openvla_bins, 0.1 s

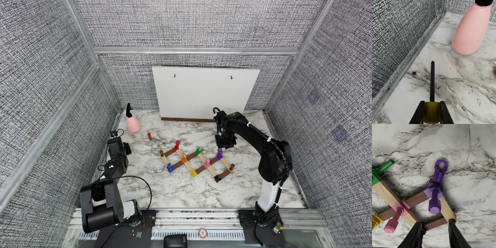R 209 136 879, 0 63 77, 100 -5 4, 35. L -381 128 895, -37 -21 90, 91 -30 30, 19. Camera 886, 0 -64 -77

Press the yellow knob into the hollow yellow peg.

128 128 128 128 128 128 97 129 123 121 120 131 141 15
